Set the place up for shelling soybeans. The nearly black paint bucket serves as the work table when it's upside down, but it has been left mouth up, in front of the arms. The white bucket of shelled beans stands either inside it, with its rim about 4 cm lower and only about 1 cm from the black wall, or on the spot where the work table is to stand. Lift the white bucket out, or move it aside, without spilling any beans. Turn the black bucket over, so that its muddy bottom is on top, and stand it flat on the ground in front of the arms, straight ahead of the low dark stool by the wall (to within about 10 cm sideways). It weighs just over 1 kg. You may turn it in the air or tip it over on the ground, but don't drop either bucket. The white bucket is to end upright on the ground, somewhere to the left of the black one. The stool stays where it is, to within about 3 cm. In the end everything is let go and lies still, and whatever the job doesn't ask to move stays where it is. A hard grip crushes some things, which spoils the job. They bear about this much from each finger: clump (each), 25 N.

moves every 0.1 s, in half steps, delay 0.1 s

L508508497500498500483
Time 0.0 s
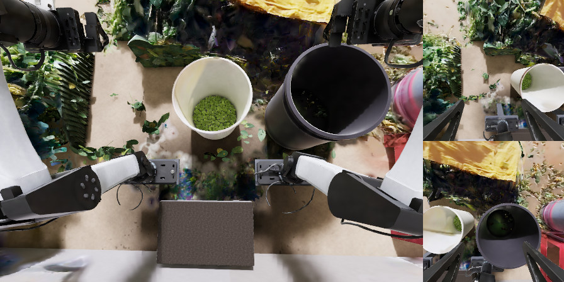C581 R565594318499589545600500501095 L426597320501589545600500497095

L516514495500496500483
L535532489502488498474
L552538484508484499482
L537524489510484499490
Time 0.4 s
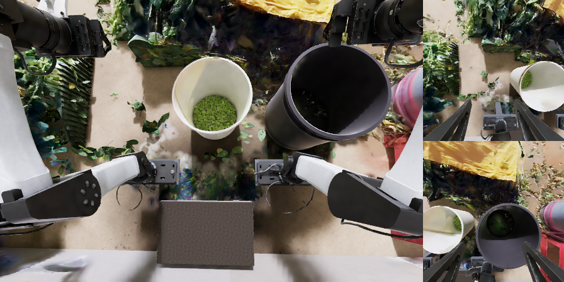C581 R565594318499589545600500501095 L429602318501591542600500498066

L533522495514480499484
L532528501514476497484
L545544494512476497491
L547546490514474495500
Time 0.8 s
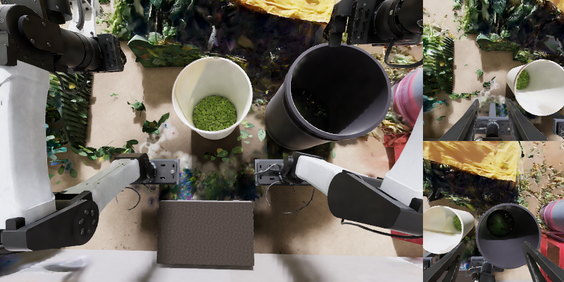C581 R565594318499589545600500501095 L438609314500590543600499503046

L543544494516470495500
L541542495516470495500
L541544495516468495500
L541546495518468496500
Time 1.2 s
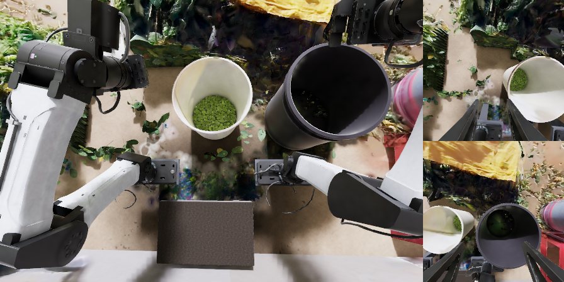C581 R565594318499589545600500501095 L448620309497589545599498510046

L537546493518468496500
L537544493519468494500
L535544495521468492500
L535542495519470492500
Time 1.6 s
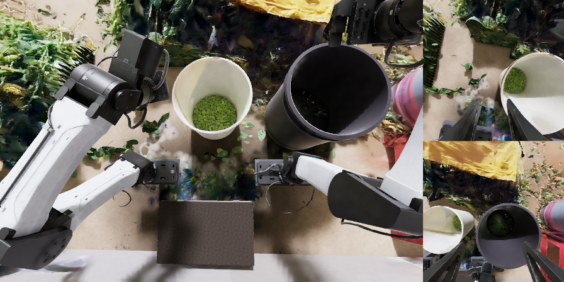C581 R565594318499589545600500501095 L455631305493588548598497518046

L520526500517474493500
L516516503517476493500
L514516503514478495500
L514522499512482497500
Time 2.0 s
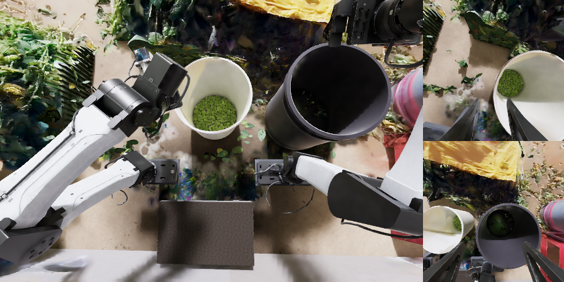C581 R565594318499589545600500501095 L460636303492585552596493526046

L512522499510484499500
L508516501510486499500
L504510502508488499500
L502508502508488501500
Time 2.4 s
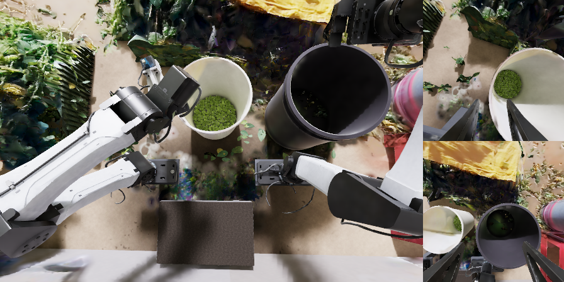C581 R565594318499589545600500501095 L462639302491584553595492529046

L502510500508490501500
L504512498506492503500
L500512498506492503500
L498506502506492503500
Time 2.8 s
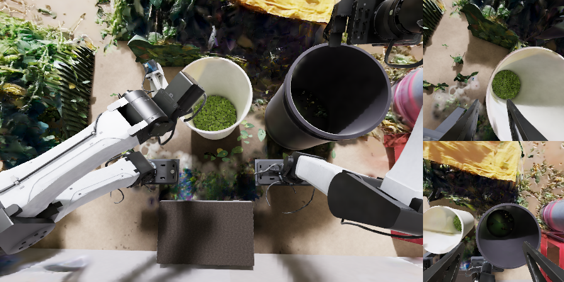C581 R565594318499589545600500501095 L464641301490584554594490532046

L496502502506494503500
L494500503506494503500
L494500503504496504500
L492500503504496504500
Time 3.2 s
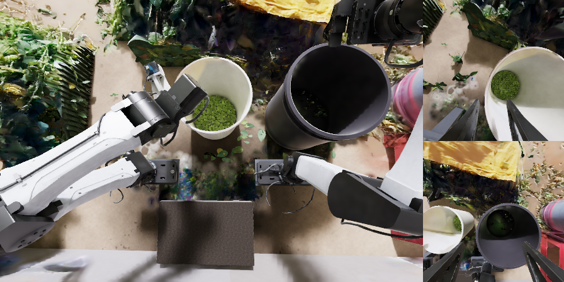C581 R565594318499589545600500501095 L464642301490583555594489533046

L492500503
L494500501
L496500500
hold
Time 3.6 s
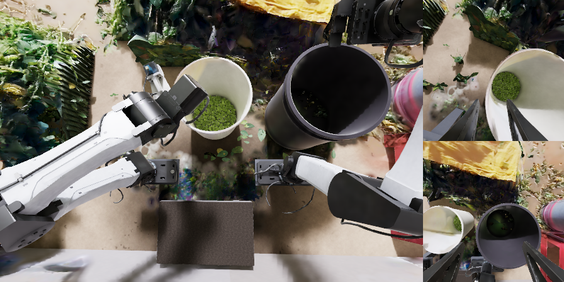C581 R565594318499589545600500501095 L464641302488582556593490534046

hold
hold
L500530504498502500491
L501560512498502500491
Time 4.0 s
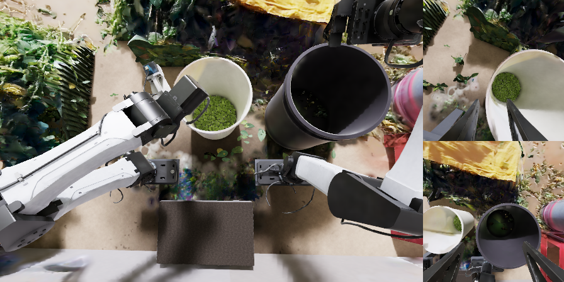C581 R565594318499589545600500501095 L463642302488582556593490535044

L505580516498502500495
L510568521500502496492
L518550524505502492492
L520526522507502489488
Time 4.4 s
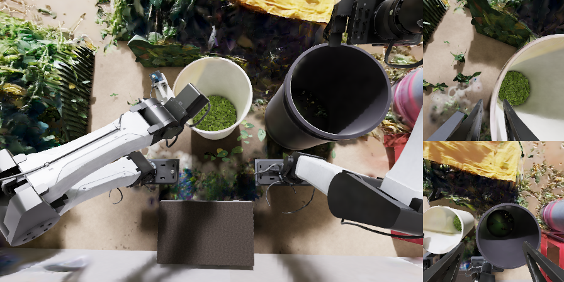C581 R565594318499589545600500501095 L462655302484583554594495535031

L517512517505502490491
L513500513505502492473
L509496511503502494477
L509498507501502494493
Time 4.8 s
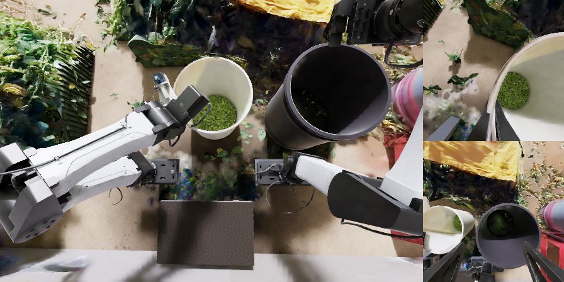C581 R565594318499589545600500501095 L462657303485582555594494534006

L511496509501500492495
L511496509501500492495
L511496509501500492495
L511496509501500492495
L511496509501500492495
L511484509501500492495
L511470509501500492495
L511444509501500492495
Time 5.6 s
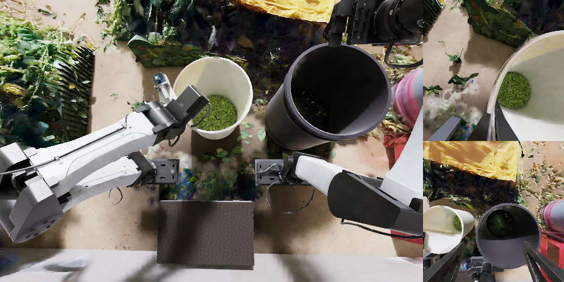C581 R565594318499589545600500501095 L462657303485582555594494534006

L511418507501500492495
L513402509503500492495
L519394516509500487495
L526412524514498481495
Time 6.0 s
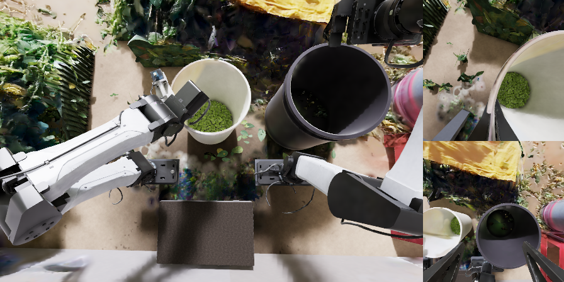C581 R565594318499589545600500501095 L460651300480585549595504532006

L531426531518496475495
L535440533520494474495
L537444535521494472495
L539444536523494472495
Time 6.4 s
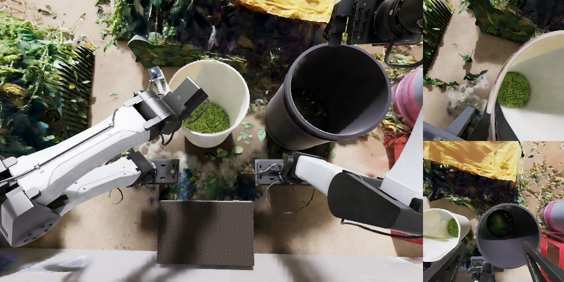C581 R565594318499589545600500501095 L459649300479585547595506531006

L541442538523494472495
L541446538523494472495
L533458533518494477495
L524478522514496483495
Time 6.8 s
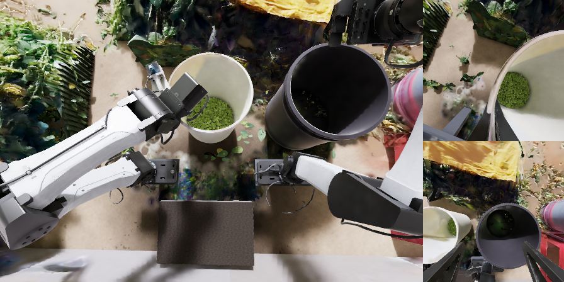C581 R565594318499589545600500501095 L462643303485583553594496533006

L513494511507498491495
L506502505
hold
hold
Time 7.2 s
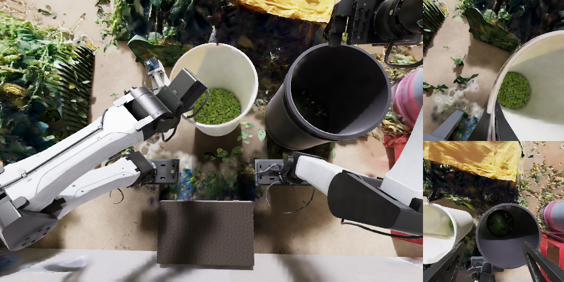C581 R565594318499589545600500501095 L464642304488583555594491533006

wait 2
L490504503
L477504506
L451506512500498498495
L432506518
L422506521498502498495
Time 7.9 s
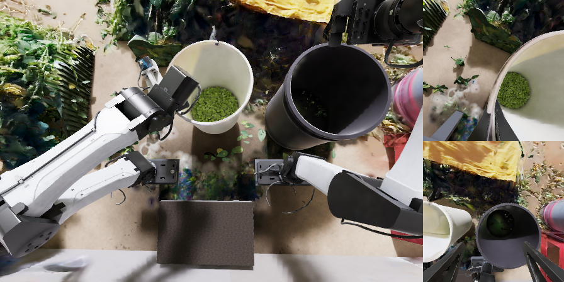C581 R565594318499589545600500501095 L457642306487583555592488538006

L424506521498508500495
L434508522496514498495
L442510525497518494495
L445510527497522492495
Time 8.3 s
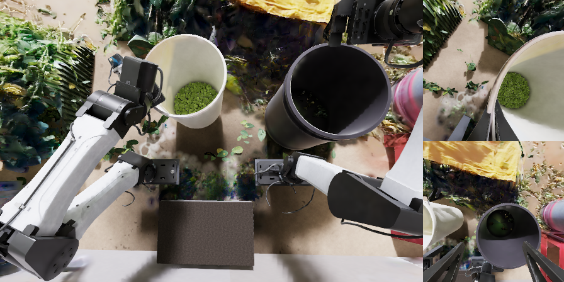C581 R565594318499589545600500501095 L441642309482583554589490545006

L449508530499524490495
L478506526501526490495
L481506529501528488495
L477510532501526484495
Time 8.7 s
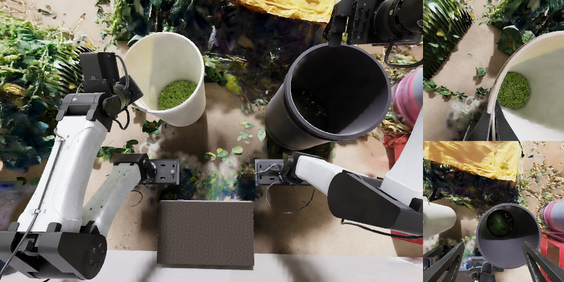C581 R565594318499589545600500501095 L426642312480583553588492547006

L465512533498524480495
L477506530501524484495
R506504499 L479496538505526484495
R512508497 L478488546510526483495
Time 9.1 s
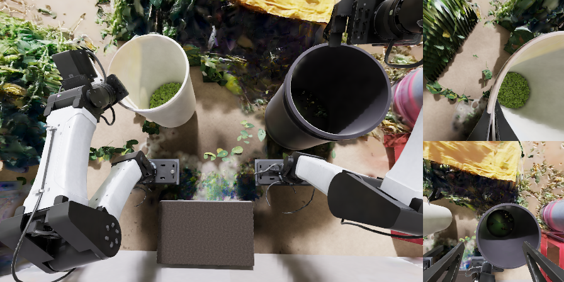C581 R565594318499589545600500501095 L415646312480585548587492549006

R514512497 L467488551510524477495
R512508497 L482486549510522481495
R520510496502498500492 L480488546512522481495
R531516493504498500492 L478490546510524479495
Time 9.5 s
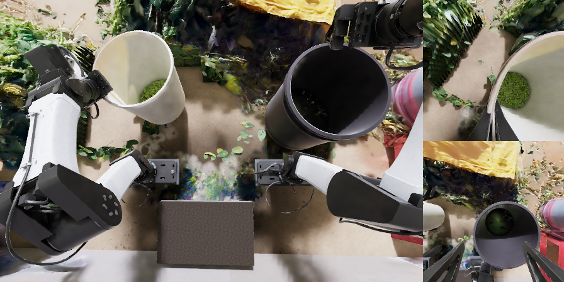C581 R568597317500590543600500500092 L402645317480585549587492549006

R541524492 L468498543508522475495
R531516495504494500500 L483500537506522476495
R526512498506492501495 L485498539510522479495
R528514498506492501495 L484496541510522477495
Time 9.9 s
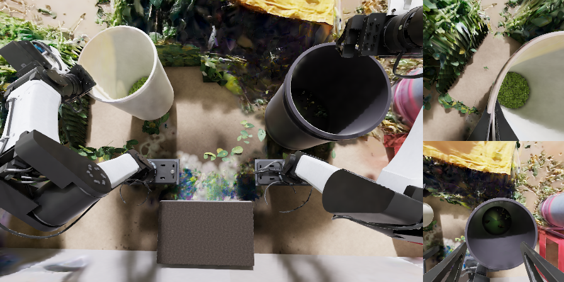C581 R574601315501591542600500498085 L390645320479585549586491550006

R535524495504494500500 L474500544510520473495
R526516496504494500500 L489500539508518475495
R526514498504492500494 L487502539510518475495
R530518499504492500494 L484504541510518475495
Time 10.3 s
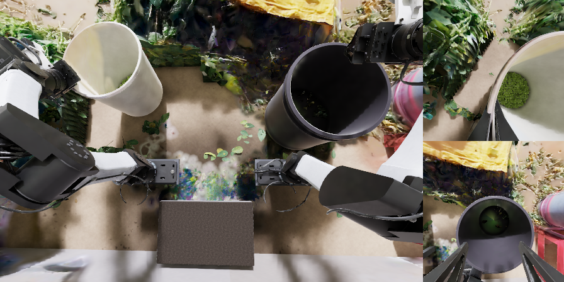C581 R580605314501591542600500498080 L379644324479584550585491551006

R537526495502494500500 L479510538509518471495
R543534496502494502495 L479518538508518473495
R549536496502494502495 L483524537508518473495
R552538497502494502493 L505538533508518473495
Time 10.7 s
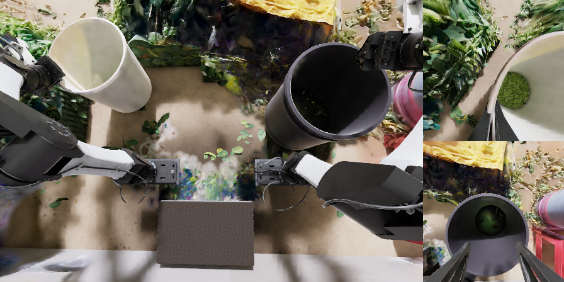C581 R587610312502591542600500497074 L367645327478584550584491553006

R551538496502492502500 L522550528511520471495
R546536498502492500494 L542558522511520471495
R544534500502492500500 L553564519511520469495
R542532500504492500494 L559564515509520469495
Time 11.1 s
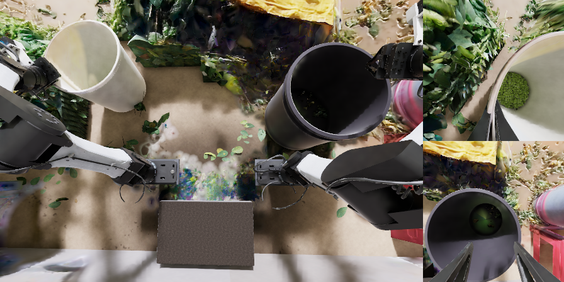C581 R597617310502592540600500496065 L361651329477584550584491553006

R540532499504494502500 L563566514509520469495
R536530499504494502495 L565556510507520468495
R534528499502494502500 L565548510507518468495
R530526499502494502500 L563562493496518474520
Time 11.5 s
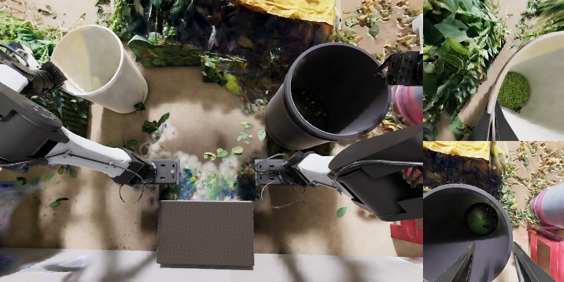C581 R604621309502592540600499496060 L361656329478584550585491553006

R528524498502494502500 L558580477486518479520
R516516501504494504500 L557582471482518480515
R512516501504494504495 L555598447470514477521
R512516501502496504495 L550604432462514475521
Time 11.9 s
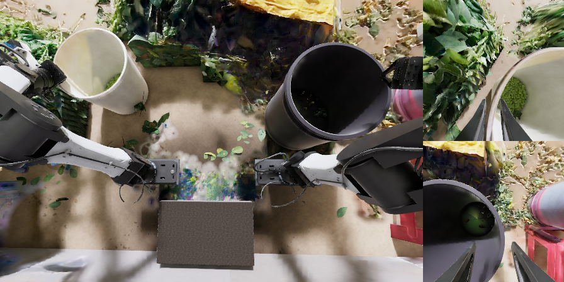C581 R609624308503592540600498497057 L360655332476580556586490551033

R514518499502496504500 L542574433464512477531
R512518499501496506500 L537542439468512477521
R508514499502496504500 L539520449472512477511
R506512501502496504500 L542502455476512480500
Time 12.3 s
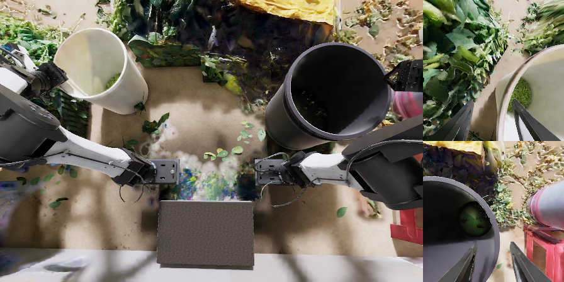C581 R612626308503592539600498497054 L356654330474581553585493552064

R504510502504498504500 L550500456478512480500
R502512500501498506500 L554508457478512478500
R500510500501498506500 L556530457476512476500
R496508502501498506500 L556540457474512474506
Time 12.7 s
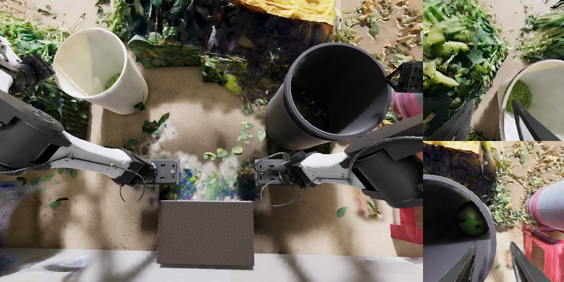C581 R614627307503592540600498498054 L353643330470577556585496552064

R496506502501498506500 L558546457472512473506
R496506502501498506500 L558542459474512474500
R496506502501498506500 L556538461476512476500
R496506502501498506500 L554540460476512476500
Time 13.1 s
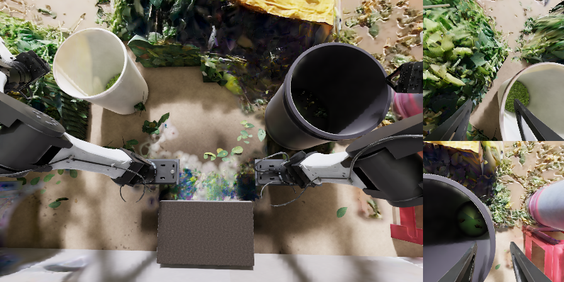C581 R614628307503592539600498498054 L353640330470577555585496553069

R496504502503498506500 L553544462476512476500
R496504502503498506500 L553548462476512474500
R496504502503498506500 L553548462476512474500
R496504502 L553550462474512474500
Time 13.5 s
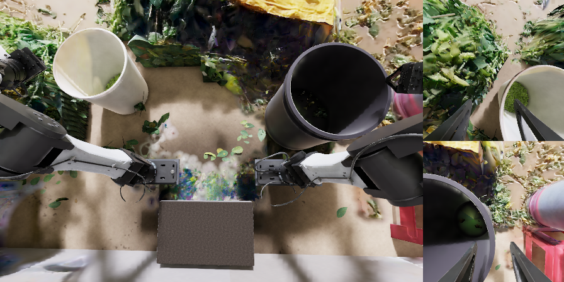C581 R615628307502592540600499498054 L353637330469577556585496553070

R496502502 L555556465474512474500
R496502500 L557560465474512474500
L559566463474512474500
L557566463474512474500
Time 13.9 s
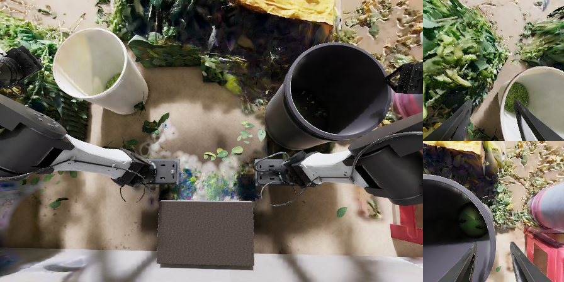C581 R614628308500591541600500499054 L352635330468577556585496553070

L557564463474512474500
L555564465476512474500
L551558468478510476500
L544552474482506478500
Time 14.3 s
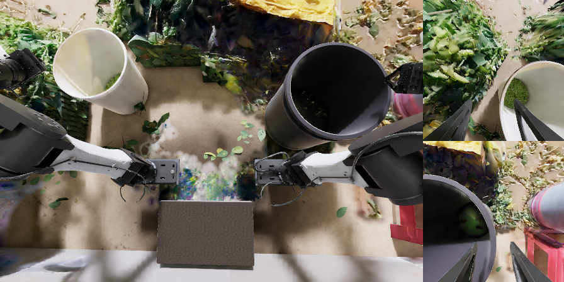C581 R614629308500591541600501499054 L355638328472580553586497550070

L538546477486504481500
L529534484489502483500
L519524490493500487500
L510514497497500494500
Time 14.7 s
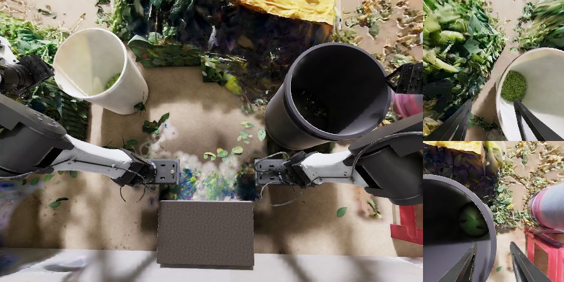C581 R614629308500591541600501499054 L359643325479585549587493549070

L504504500
hold
hold
hold
R498530496498500500487
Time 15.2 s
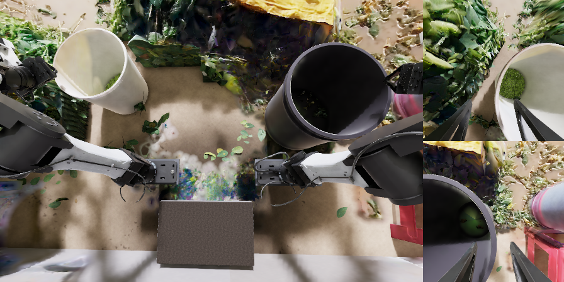C581 R614629308500591541600501499054 L360644325480585548587492549070

R499558492498500500487
R499580488500500498493
R508554497503500492500
R517540508507500489489
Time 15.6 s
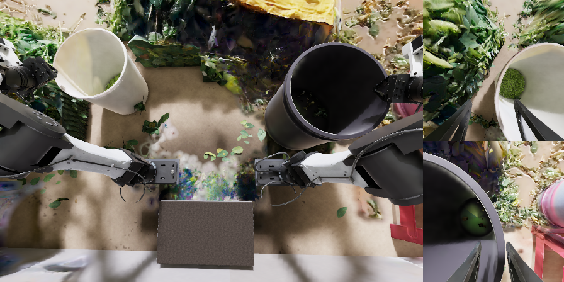C581 R611640304495593538600506498042 L360644325480585548587492549070

R523532514507498487489
R519526512507498489484
R517514510505498490490
R515502511505500492474
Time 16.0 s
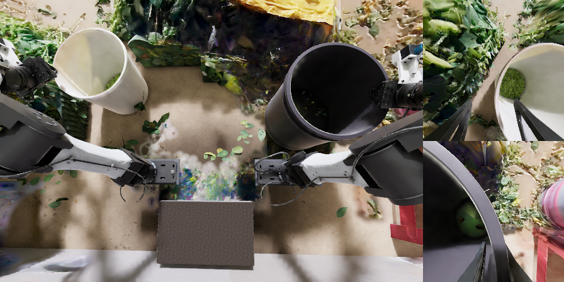C581 R612646305498592539600503498022 L360644325481585548587492549070

R509500509502498496479
R499500508502496498491
R497500506502500502495
R497500508502500502495
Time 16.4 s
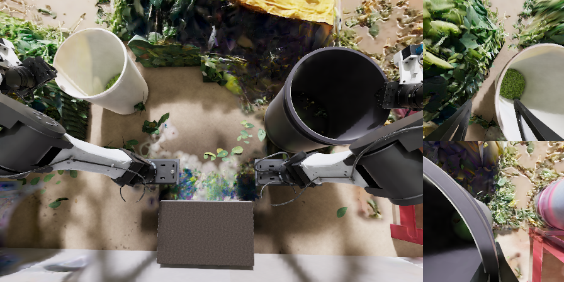C581 R614646305501592540600499499007 L359644325480585548587492549070

R497500506502502502495
R497500506 L508498499500504500500
R497500506 L514496497500508500500
R497484508504502500495 L534490499502520500500
R497470510506502497495 L550480498502530500500
R496442518511502491495 L566470500504540500505
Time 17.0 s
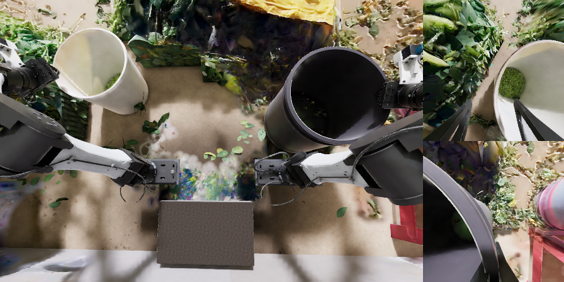C581 R614646305501592540600499499007 L361645325482586549588492547070

R498412522515502485495 L576466501504546500505
R500398526517504483495 L574472498504544500500
R504372528522504476495 L575480494502542498500
R507350531525504470495 L575482494502542498500
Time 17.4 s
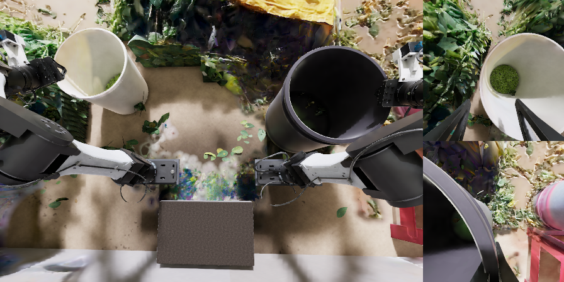C581 R614642306505592539600495500007 L371640325491584554596492528074

R507334535529504468494 L577482495502544498500
R503358532526504476494 L559484495502534498500
R497360532526506474494 L563482493502534498500
R489358529525506470494 L569482492502538498500
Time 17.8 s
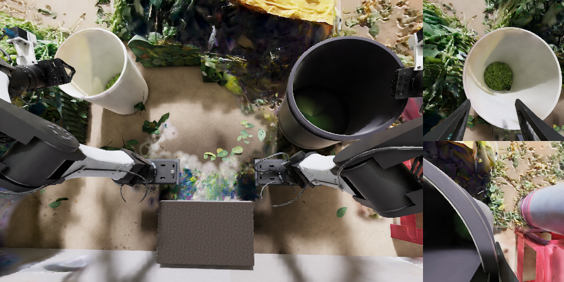C581 R616630308516589542598482500007 L378639325500583555599492512074

R486354527525504468494 L575482492502540496500
R486338527528506458494 L587478492502546496505
R496354524529506462494 L567484490502534496505
R500342528532508453494 L577482489502540496500
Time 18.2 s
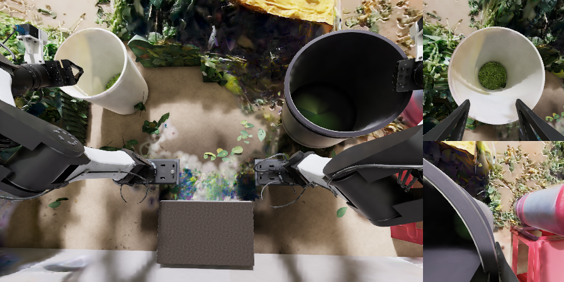C581 R611623309522589540597476501007 L386637325508583555600492497077

R510360525532508459494 L557486489502530496500
R514368523531508463494 L547488490500524496500
R504358522534510453494 L561486487502530496500
R492342525535512441494 L582480485502542496500
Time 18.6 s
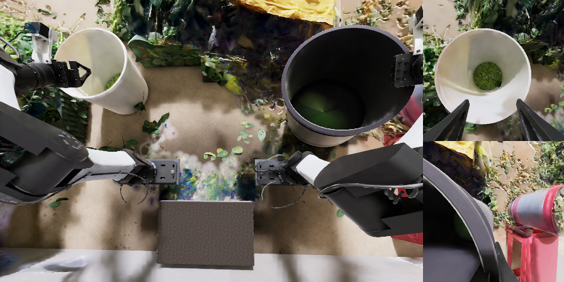C581 R609618310530587539595467501007 L393636325516582554598493483078

R494344528537510443494 L575480488504538496500
R486348521539516439494 L582478485505542494500
R483362517540522437494 L586478481505546494500
R477368512536524427494 L602476479505554494500
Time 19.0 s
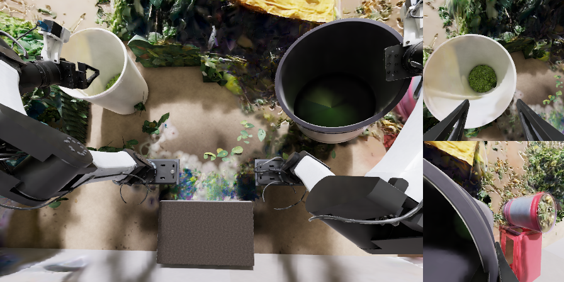C581 R600610312543581540588452503007 L403633324525582552593494465078

R479362506537528423494 L610472477506558495500
R502360500541534419494 L609472473506558495500
R523358494545540416494 L607472471507558493500
R545360490548540428494 L578478475503542492500
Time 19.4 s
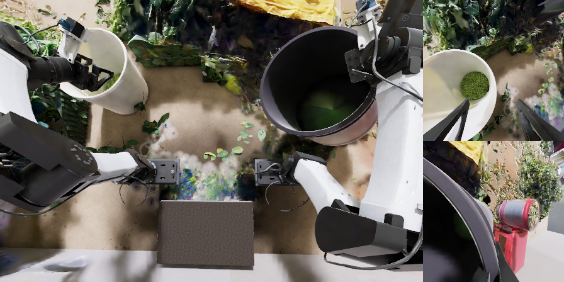C581 R587611313557573539576435511007 L418631323539580546580496440078

R557356491551538440495 L550482480501526492500
R561352493552534450495 L527484484501514494500
R556354497552532456495 L519484490503508494500
R552358497552528458495 L517482491503508494500
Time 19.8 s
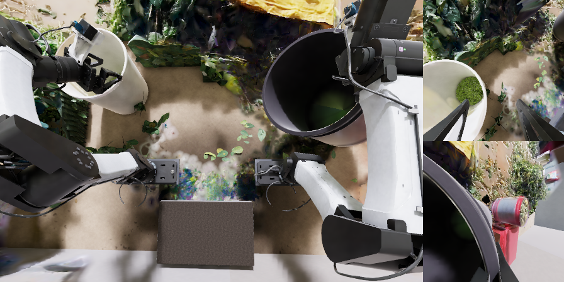C581 R588611313564567537570429508007 L422630321543580542574495433078

R549362496550526460495 L517482491501506494500
R543380494545528450495 L541478488503520494500
R537404491537532439495 L564474485506534497500
R535448495529532440495 L582474483508546497500
